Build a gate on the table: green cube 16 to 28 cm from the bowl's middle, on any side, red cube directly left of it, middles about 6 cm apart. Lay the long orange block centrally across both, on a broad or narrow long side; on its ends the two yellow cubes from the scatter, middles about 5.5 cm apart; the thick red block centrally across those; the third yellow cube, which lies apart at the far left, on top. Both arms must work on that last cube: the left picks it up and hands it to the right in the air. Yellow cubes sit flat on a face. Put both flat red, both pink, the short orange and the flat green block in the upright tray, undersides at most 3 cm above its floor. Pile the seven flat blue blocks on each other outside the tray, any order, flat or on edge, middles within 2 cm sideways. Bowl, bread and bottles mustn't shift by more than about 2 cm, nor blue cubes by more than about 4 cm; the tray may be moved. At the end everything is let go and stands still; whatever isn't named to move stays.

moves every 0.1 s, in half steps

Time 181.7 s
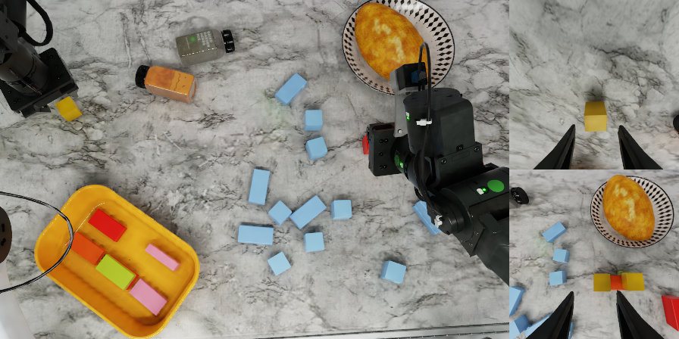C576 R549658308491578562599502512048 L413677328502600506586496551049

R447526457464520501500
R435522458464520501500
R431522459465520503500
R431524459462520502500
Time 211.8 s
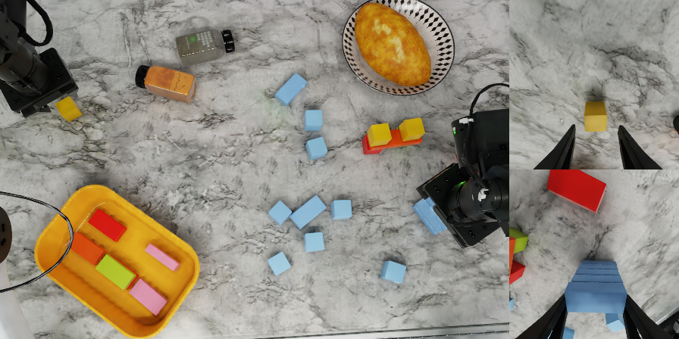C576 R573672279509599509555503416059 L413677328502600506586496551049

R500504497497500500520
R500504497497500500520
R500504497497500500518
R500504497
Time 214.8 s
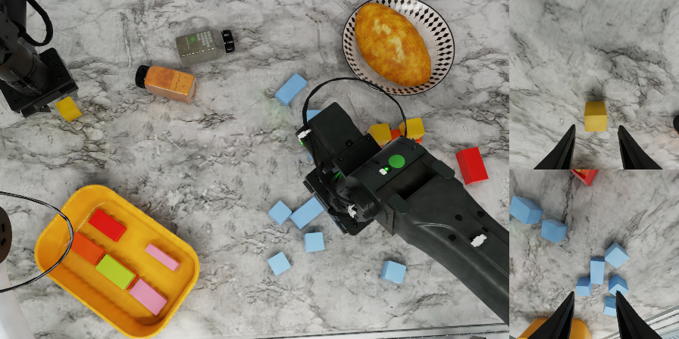C576 R527665283494599513561514422046 L413677328502600506586496551049

R437530511502502513500
R440530509501500512500
R461526504500502510500
R479526495496502505500
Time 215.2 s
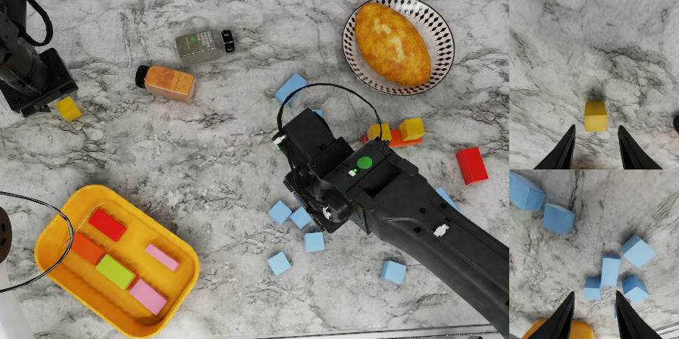C576 R520671284491599514560517422046 L413677328502600506586496551049

R491524491495502503500
R495524486494502502500
R495524486493500500500
R495522486493500500500
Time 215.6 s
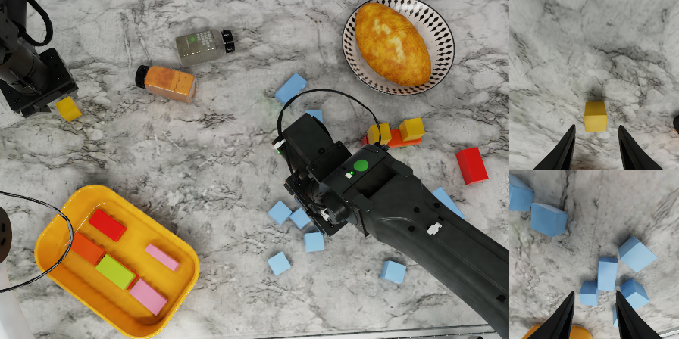C576 R521674283492599513560515421046 L413677328502600506586496551049

R493522487493500500500
R495520486493500500500
R495516486494500502500
R493510487
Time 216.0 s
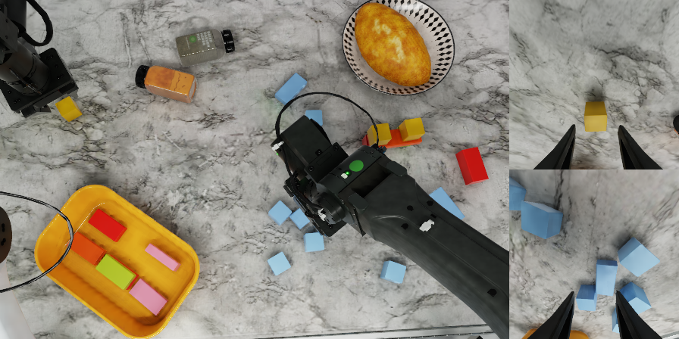C576 R521676283493599512560514421046 L413677328502600506586496551049

R493506490
R491504491
R491504491
R491504491
R493504490
R493504490
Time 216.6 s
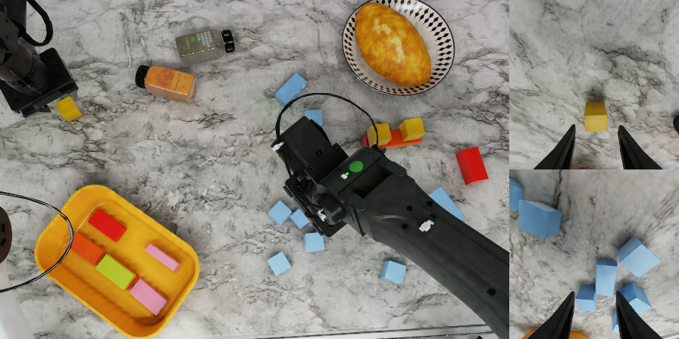C576 R521676283492599511560514421046 L413677328502600506586496551049

R493504490
R494504492
R494504492
R495504494
R495504494
R495504494
R497504492
R495504494
R495504494
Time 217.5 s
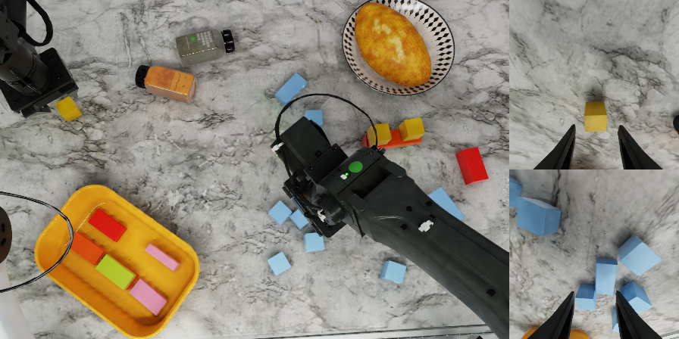C576 R520677283492599511560514421046 L413677328502600506586496551049

R498504494
R498502494
R498502494
R497502495
R497502495
R498502497
R498502497
R498502497
R500516493493500497500
R503528490491500494500
R505540489487500492500
R505544487486500490500
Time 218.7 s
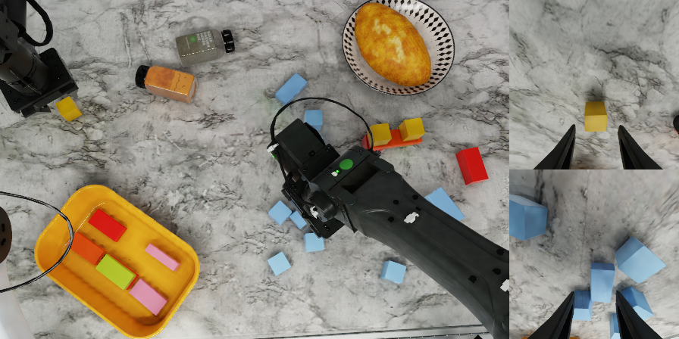C576 R521681281495600506560508421046 L413677328502600506586496551049

R505538487489500491500
R505532489490500493500
R504524492492500496500
R504520492494500495500
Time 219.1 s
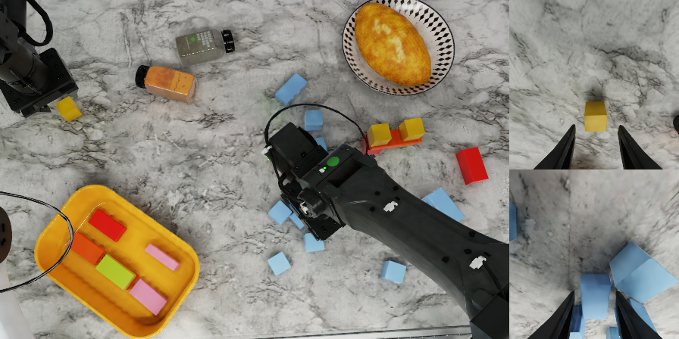C576 R522686280499600501561502420046 L413677328502600506586496551049

R504516492495500496500
R504514492495500496500
R504512492
R504514492495500496500
R504514492495500496492
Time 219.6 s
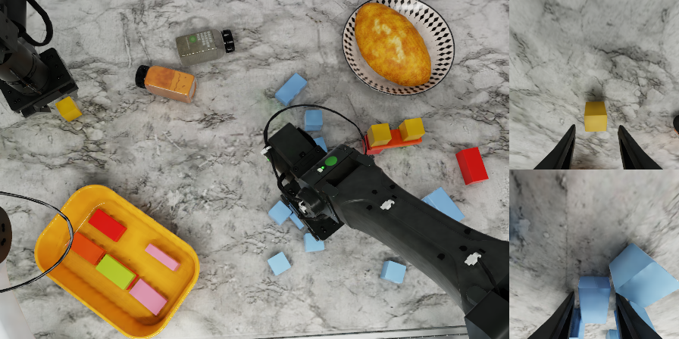C576 R522687280500600500561500420044 L413677328502600506586496551049

R504514492495500496492
R504514492495500496500
R504514492495500496500
R504514492495500496500
R504514492495500496500
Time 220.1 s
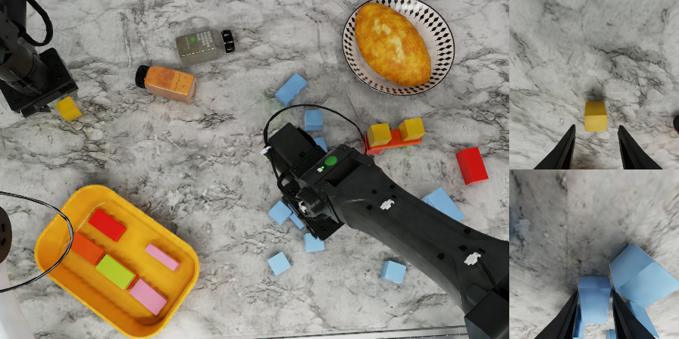C576 R522687280500600500561500420039 L413677328502600506586496551049

R504514492495500496462
R504514492495500496462
R506514491495500496473
R504514492495500496473
R504514492495500496473
R504508495496500498490
R502502496497500500490
R503490493500500500490
R504478492501500502490
R507442490502500503490
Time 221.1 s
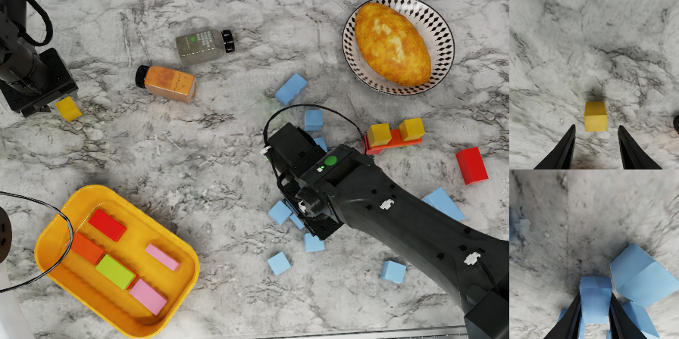C576 R522687280500600500561500420029 L413677328502600506586496551049

R511406485
R518364487503500505490
R523338494506500505490
R537360500507492507490
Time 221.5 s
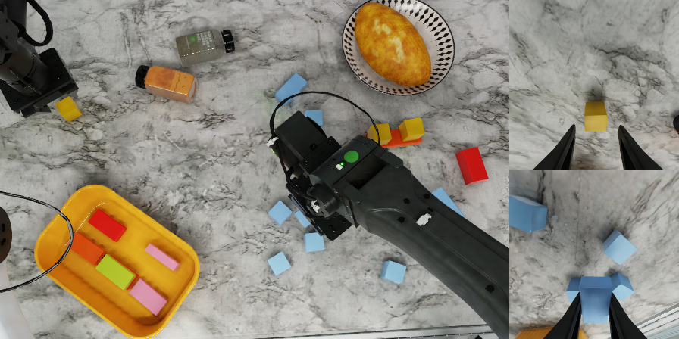C576 R523670280497600503561505421029 L413677328502600506586496551049

R556394502507482503490
R559434500504468499490
R547454501505454497490
R537460500508444497490
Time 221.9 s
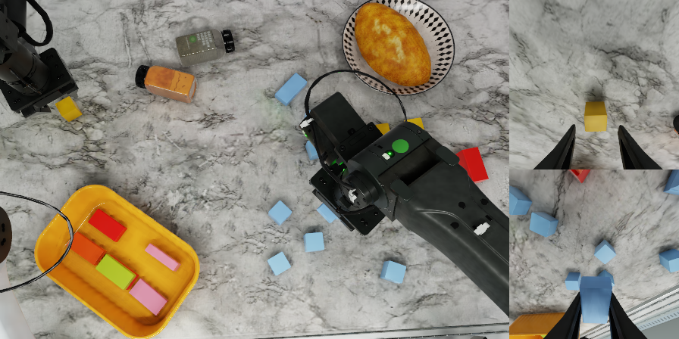C576 R530663280497600503570505429029 L413677328502600506586496551049

R538460502510440497490
R547462501510438497490
R553468499511438495490
R561476496509438491490
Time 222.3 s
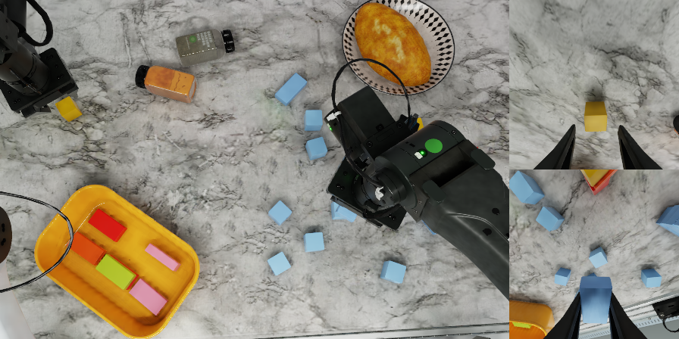C576 R535660281496600505585506448029 L413677328502600506586496551049

R562478497509436491490
R565480498509436491490
R568480498511436492490
R568480495511436492490
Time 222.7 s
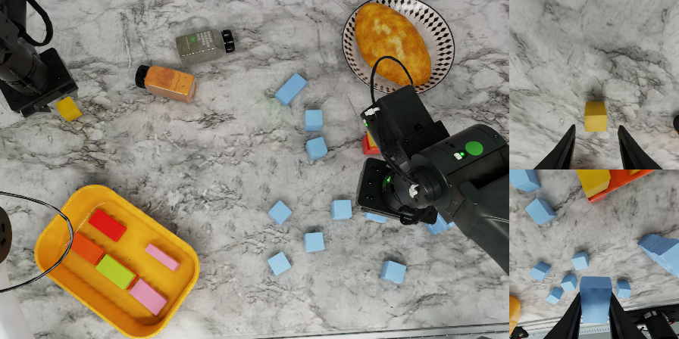C576 R545660280498600506596504473029 L413677328502600506586496551049

R568480498511434492490
R566480499511434492490
R564482501511434492490
R564482501511434492490
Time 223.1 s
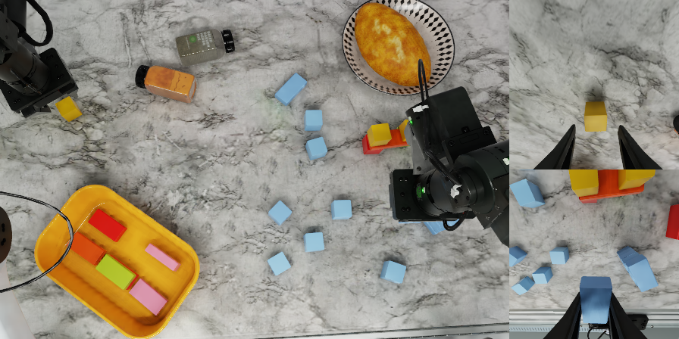C576 R557659279499600507600500504029 L413677328502600506586496551049

R563482502513434493490
R560482501513432493490
R556484502513432493490
R543486506513432493490
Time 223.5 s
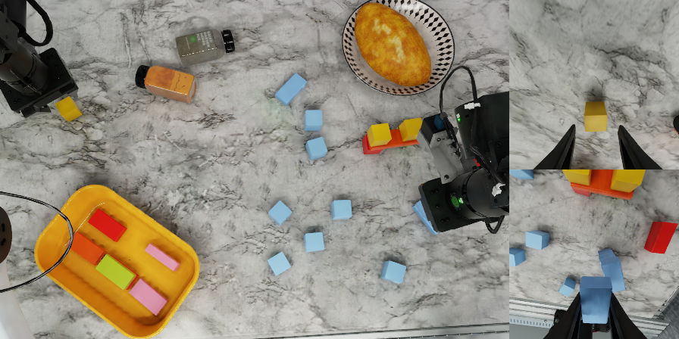C576 R566659279500600508596497528029 L413677328502600506586496551049

R533490508513434493490
R522498506508450497490
R515504504504468499490
R511506502503482500490
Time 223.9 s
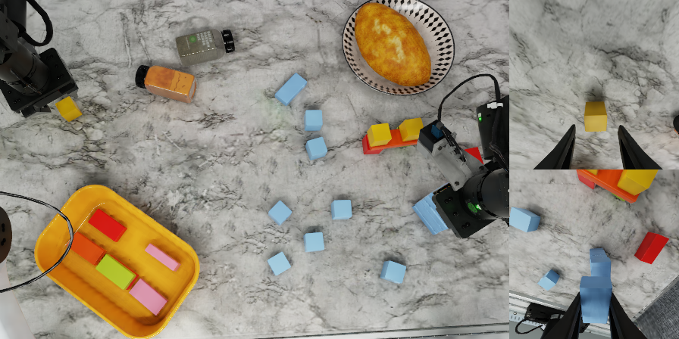C576 R572660279501600509586494550029 L413677328502600506586496551049

R507508503501488502490
R506508501500492503490
R506510501
R506510501500498503490
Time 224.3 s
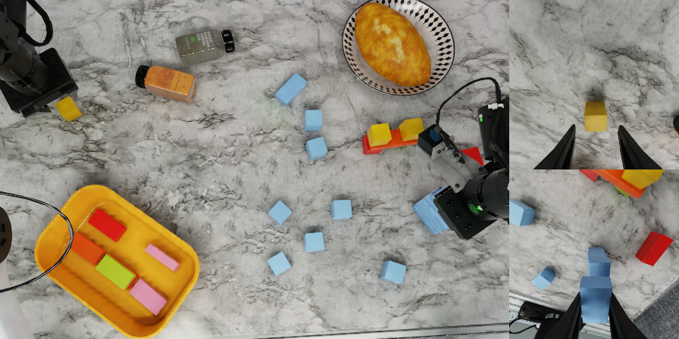C576 R573663278502600507585495553029 L413677328502600506586496551049

R504508502
R502502503
R500498503
R500494503
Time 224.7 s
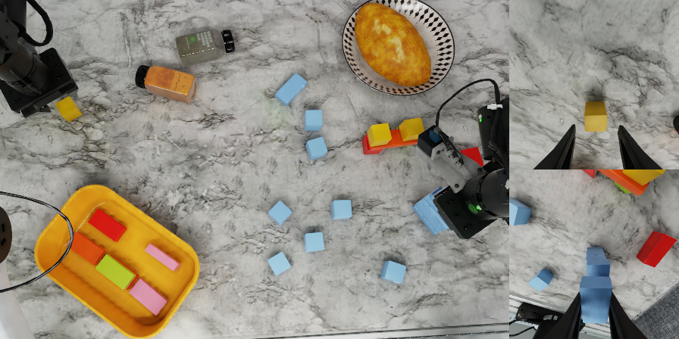C576 R574664279502600506585495553029 L413677328502600506586496551049

R500494503
R500494503
R500494503
R498494501
R498494501
R497494502
R497494502
R497492502
R497492502
R497492502
R497492502
R497492502
R497492502
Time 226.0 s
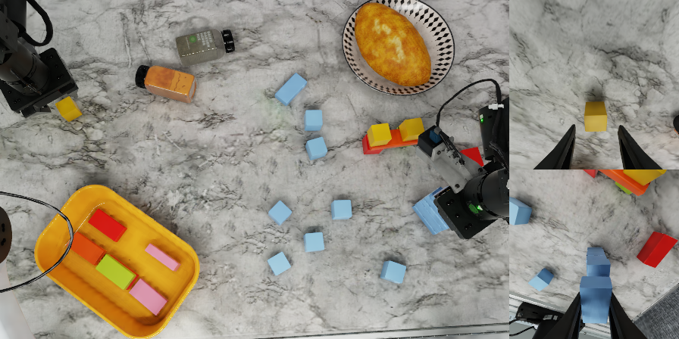C576 R574664279501600506584496553029 L413677328502600506586496551049

R500494503
R500494503
R500494503
R498494501
R498494501
R498494501
R498494501
R498494501
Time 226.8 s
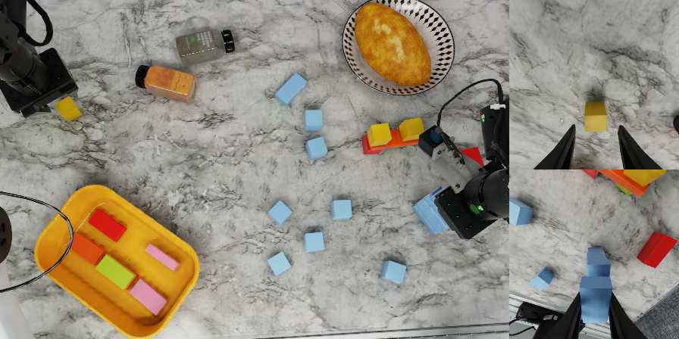C576 R574664279500600506584496554029 L413677328502600506586496551049

R498494501
R500496500
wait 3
R502510506496500501490
R505520511493500500490
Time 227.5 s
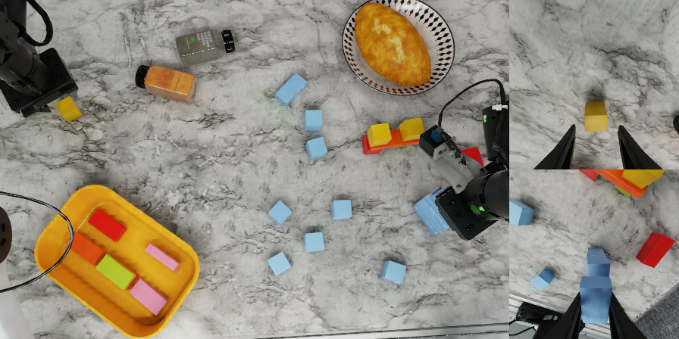C576 R574664279500600507584496554029 L413677328502600506586496551049

R506526508490498500490
R505530506487498499490
R502522503490498500490
R501518502490498500490
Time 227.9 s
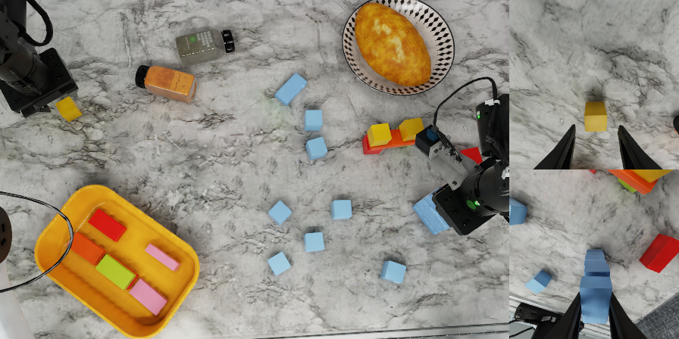C576 R574667279500600503584498554029 L413677328502600506586496551049

R501512502494498499490
R501508502
R502506503497500500520
R501506502497500500520
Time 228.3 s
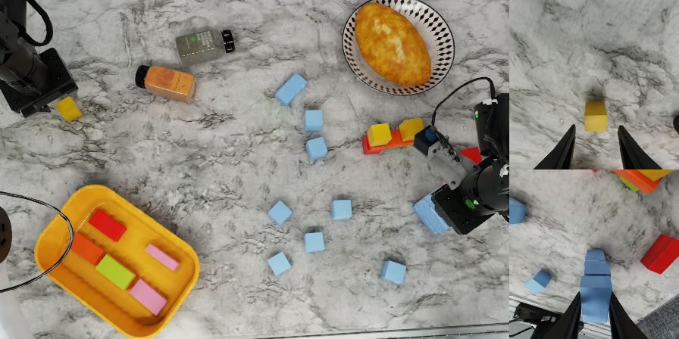C576 R574668279500600502584499555039 L413677328502600506586496551049

R501506502497500500518
R501506502
R501506502
R501506502
R501506502
R501504502
R501496502500500500500
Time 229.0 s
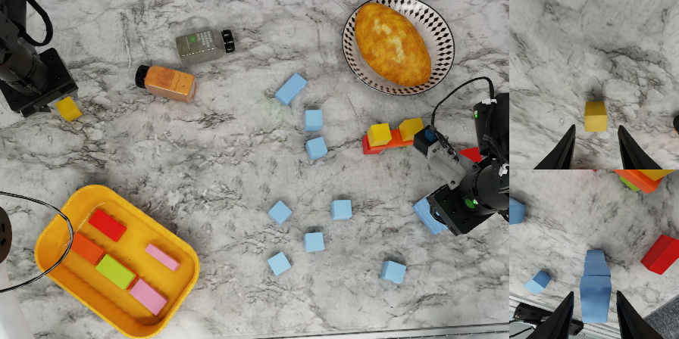C576 R574668279500600501584499555048 L413677328502600506586496551049

R501488502504500499500
R501462492510500500500
R503440483517500500500
R506404491516500501500
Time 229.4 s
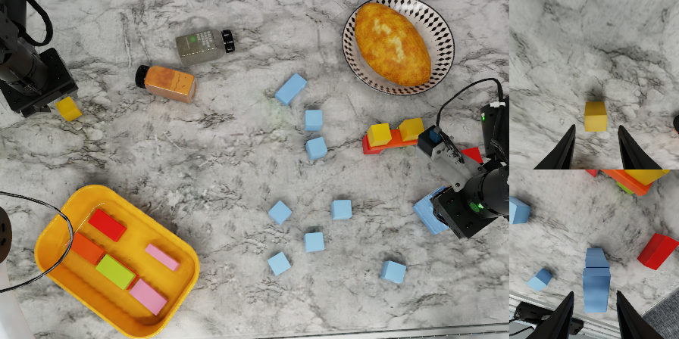C576 R574665279500600505584497555048 L413677328502600506586496551049

R511384502510500500500
R523418535508508501500
R532466548506516501500
R533508543500520500500
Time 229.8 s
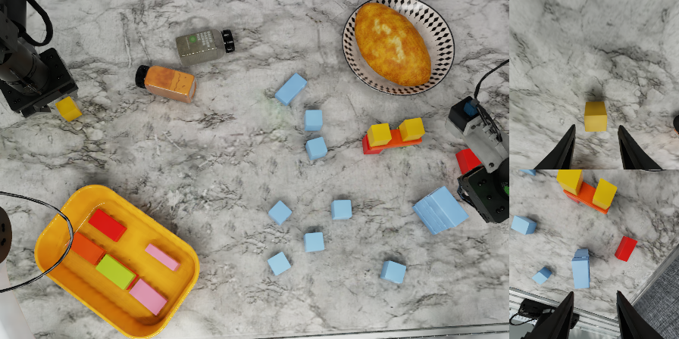C576 R578651284500599514586493550048 L413677328502600506586496551049

R537530548498524501500
R542532558506528501500
R547534565508530501500
R547542565508530501500
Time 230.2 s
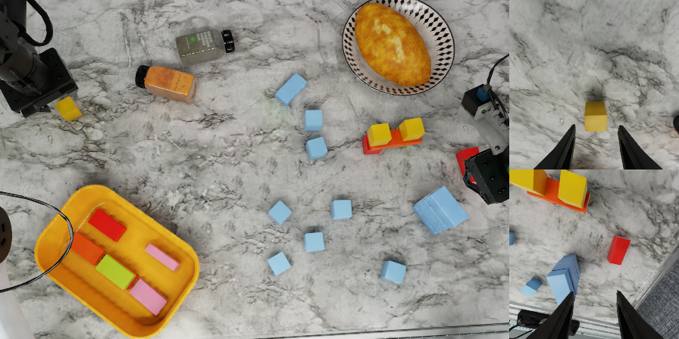C576 R585658290501599511592494539048 L413677328502600506586496551049

R547548565506530501500
R546548561506530501500
R541548554506528501500
R535540549506526501500
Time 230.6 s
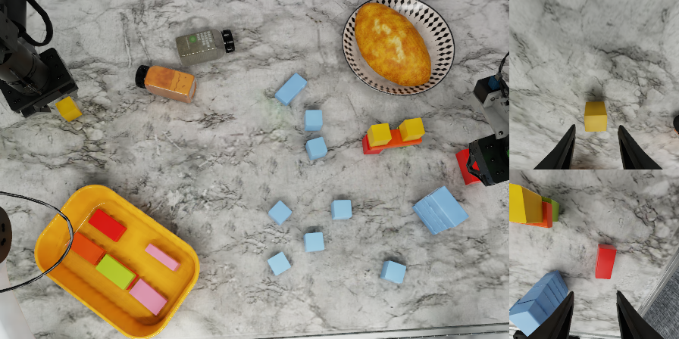C576 R591667297502599510596496526048 L413677328502600506586496551049

R529534543506522501500
R523526535504518499500
R515522524504512499500
R509518516503508500500
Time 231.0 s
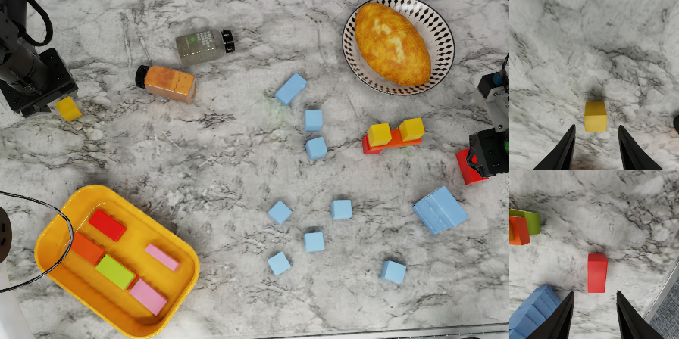C576 R594672300502599510598496520048 L413677328502600506586496551049

R506518508500506500500
R506524501497506500500
R502526496496506501500
R503528493494504502500
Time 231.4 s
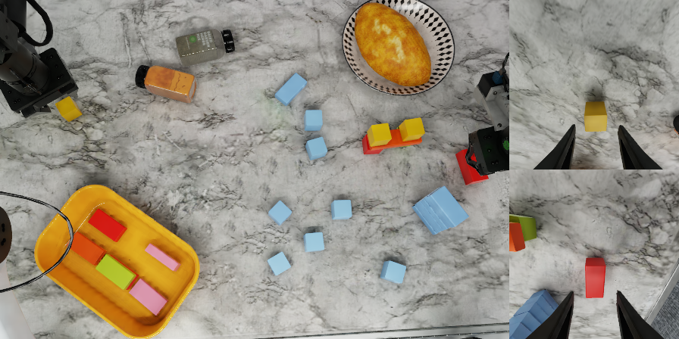C576 R594673301502599511598496519048 L413677328502600506586496551049

R503530490493504500500
R504526492494504502500
R503520493496504501500
R502514496
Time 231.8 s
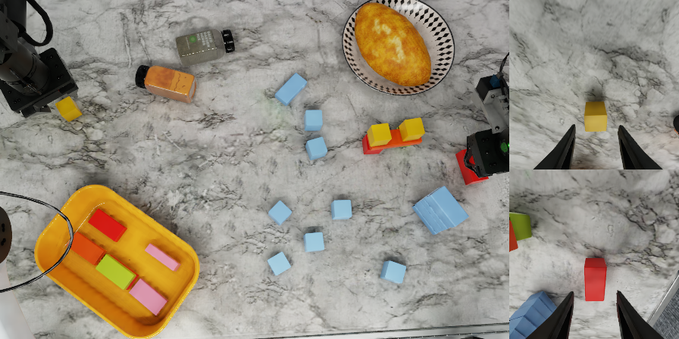C576 R594675301502600509598497518048 L413677328502600506586496551049

R502514496
R501514494
R501514494
R501512494
R501512494
R501512494
R501512494
R501512494
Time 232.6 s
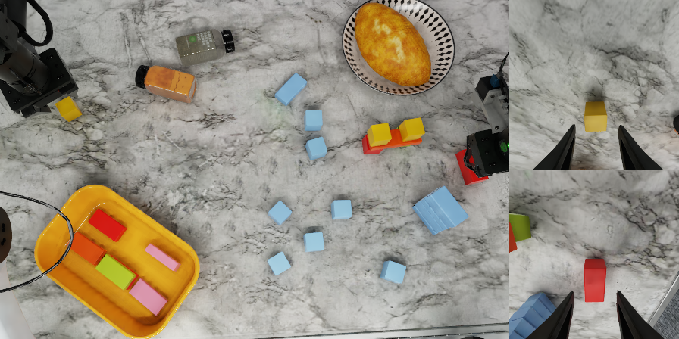C576 R594675301502600510598496518048 L413677328502600506586496551049

R501512494
R501508494
R500504497
hold
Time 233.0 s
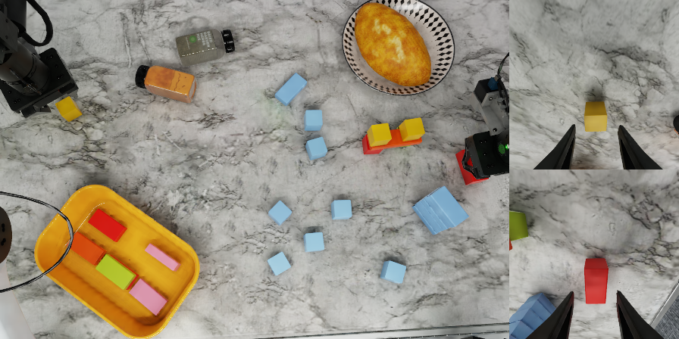C576 R594677300501600508598497517048 L413677328502600506586496551049

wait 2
R503510498497500500500
R505522497493500500500
R504532495490500503500
R504536492488500501500
R503530493491500501500
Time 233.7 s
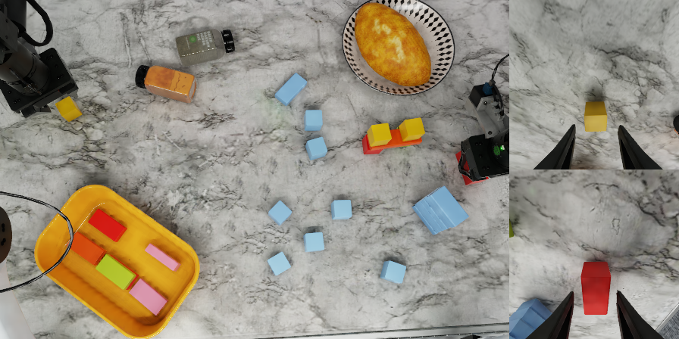C576 R595681299500600503599499517048 L413677328502600506586496551049

R501522494493498500500
R501518494493498500500
R501516494493498500500
R501512494
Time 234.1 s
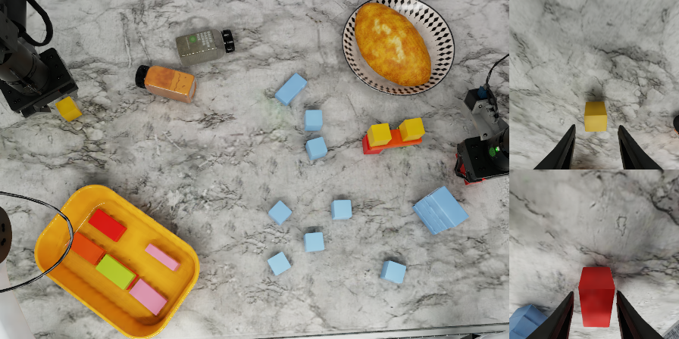C576 R594685299500600500599500517048 L413677328502600506586496551049

R500508497
R500504497497498500490
R500502497497498500490
R500502497497498500494
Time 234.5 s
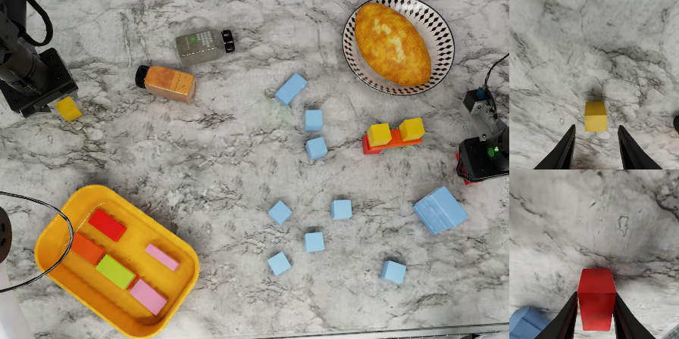C576 R594686299499600499599501517038 L413677328502600506586496551049

hold
hold
hold
R500500497497498500463
R500500497497498500463
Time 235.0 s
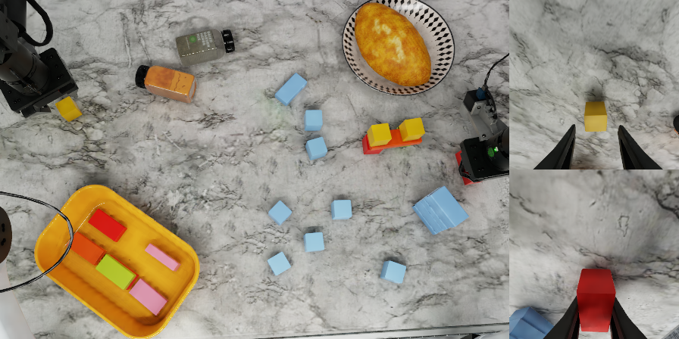C576 R595686299499600499599501517029 L413677328502600506586496551049

R500500497499498498472
R500500497497498500472
R500500497497498500473
R502496499500498500490
R500492500
R500480497502498499490
R499468496504498499490
R499432496508498497490
R499396496512498496490
R489384505514488495490
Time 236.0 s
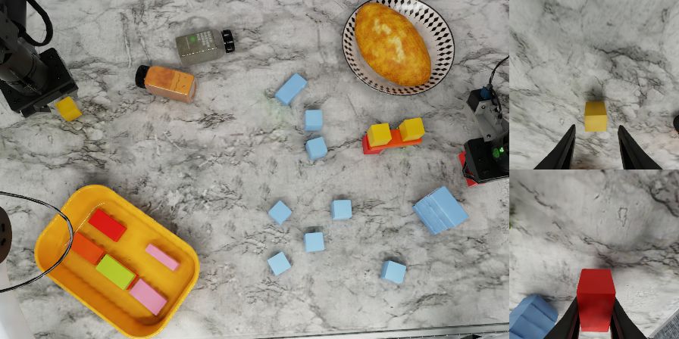C576 R594680297500600500599500517029 L413677328502600506586496551049

R480388517514478495490
R472416515508462497490
R464438508502452496490
R460444506500444497490
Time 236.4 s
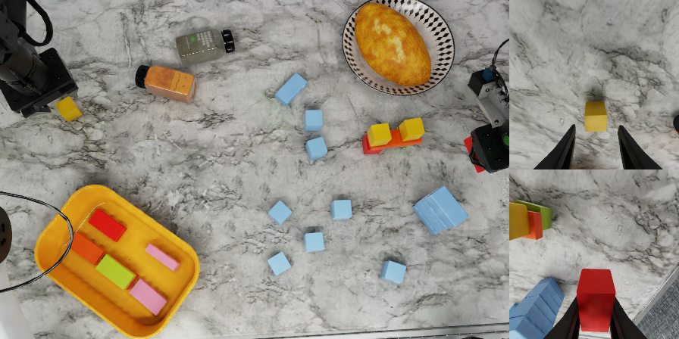C576 R592670300501600504596498529029 L413677328502600506586496551049

R459442508502442496490
R459440512504440495490
R457442511502440496490
R457446511502440496490
